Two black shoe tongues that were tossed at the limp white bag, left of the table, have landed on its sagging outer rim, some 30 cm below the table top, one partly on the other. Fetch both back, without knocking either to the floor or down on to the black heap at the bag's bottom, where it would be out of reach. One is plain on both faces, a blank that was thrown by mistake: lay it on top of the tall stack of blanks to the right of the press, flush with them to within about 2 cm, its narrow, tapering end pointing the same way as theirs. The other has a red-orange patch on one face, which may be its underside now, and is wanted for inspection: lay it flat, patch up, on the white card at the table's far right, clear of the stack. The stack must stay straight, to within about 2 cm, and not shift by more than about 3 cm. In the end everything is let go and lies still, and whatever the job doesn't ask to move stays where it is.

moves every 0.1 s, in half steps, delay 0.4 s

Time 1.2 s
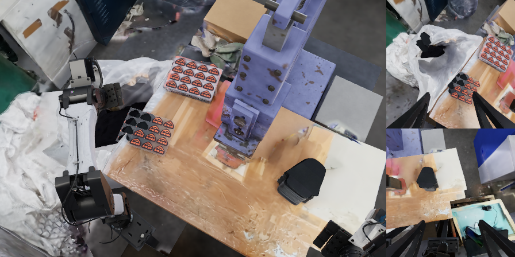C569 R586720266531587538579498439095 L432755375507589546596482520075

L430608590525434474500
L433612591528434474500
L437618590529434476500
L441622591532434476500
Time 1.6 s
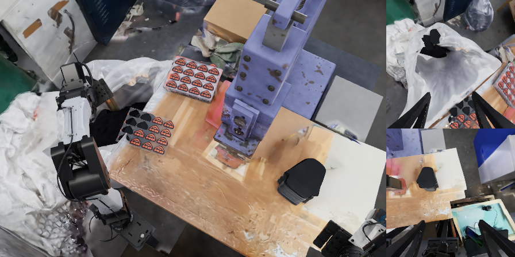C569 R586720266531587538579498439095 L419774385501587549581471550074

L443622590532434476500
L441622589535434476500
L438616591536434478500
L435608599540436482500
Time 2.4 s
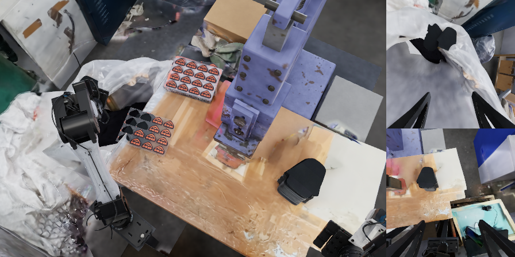C569 R586720266531587538579498439095 L406823405491581558529446579074

L460604552538484508500
L462578545533488509500
L466538537525492508500
L469516531519492507500
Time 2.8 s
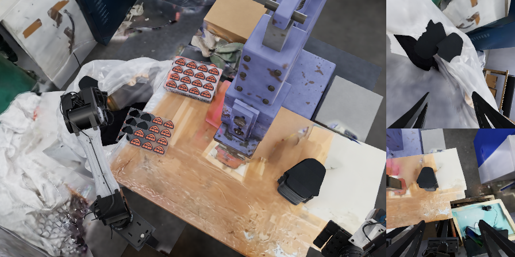C569 R586720266531587538579498439095 L400846416483571568511433573074

L476506518512494505500
L482508510507494502500
L486512499
L488512495
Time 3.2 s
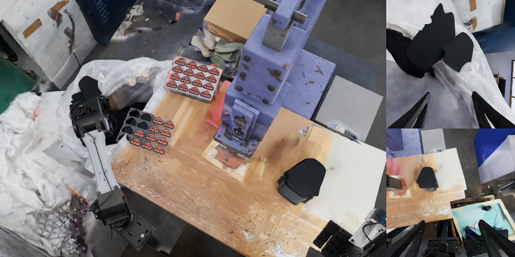C569 R586720266531587538579498439095 L397862421479562575510425565074

L489512493
L489512493
L489510493
L492506496
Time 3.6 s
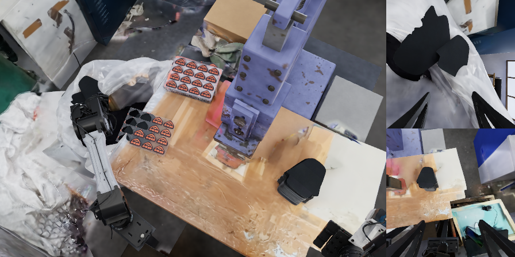C569 R586720266531587538579498439095 L396862424478559578510422562074

L496500501
L498496504
L500496503
hold
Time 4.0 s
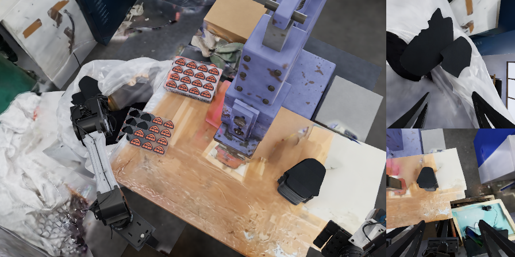C569 R586720266531587538579498439095 L395863423477559577509422562074

hold
L501504504500500500495
L501506507500500500495
L499516517
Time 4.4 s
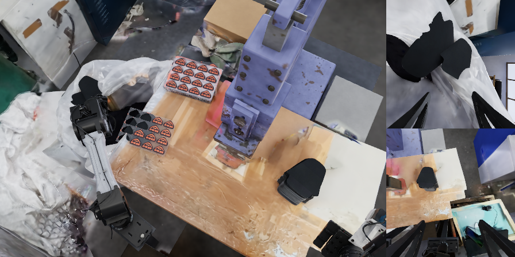C569 R586720266531587538579498439095 L394863423476559577509422562074

L500528521500500500500
L501538523
L503542516496500495500
L503540513493500495500
L503532513493500495500
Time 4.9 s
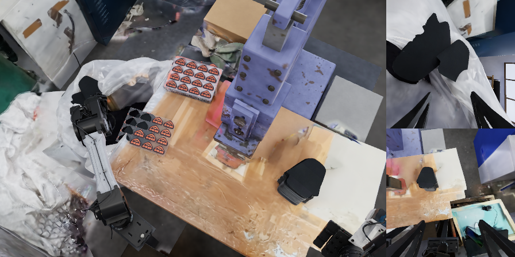C569 R586720266531587538579498439095 L392863427475556579510420559069

L504524515493500495500
L504520515492502496500
L504520515492502496500
L506520513492502496500
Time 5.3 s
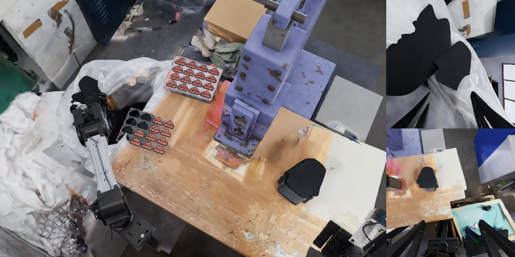C569 R586720266531587538579498439095 L391867430475555580509419558069

L507522512492502496500
L506524510492502496500
L509524508492502496500
L509522505492502496500
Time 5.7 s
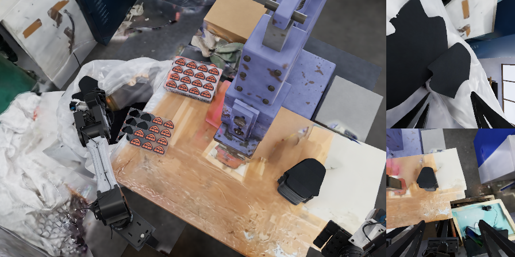C569 R586720266531587538579498439095 L389867434474554580509419558069

L512520498492502496483
L513518497492502496483
L513516497493502498473
L512512498493502498481
